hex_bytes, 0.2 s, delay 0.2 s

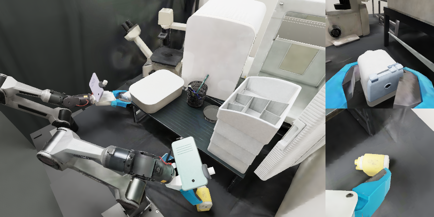R 113 673 264, 60 79 13, 17 3 -99, 122. L -189 709 756, 85 31 44, 46 0 -89, 54. Camera 789, 0 72 69, 100 0 0

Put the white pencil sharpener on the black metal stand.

80080080080080080000081F8E56887247F884EDC0
